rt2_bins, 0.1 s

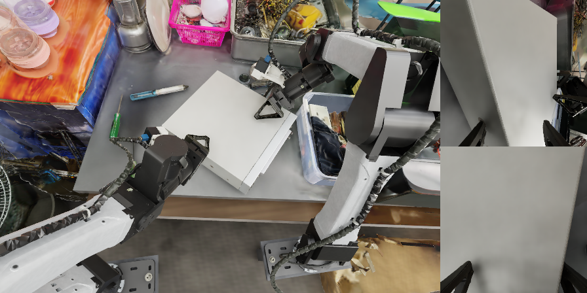R 391 -183 80, -1 65 -76, 82 -44 -38, 93. L 273 6 87, 68 -50 -55, 31 -48 82, 64. Camera 32 13 585, 43 -11 -89, -12 -99 6

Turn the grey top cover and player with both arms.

0 125 129 129 128 132 123 0 129 130 128 128 127 123 79
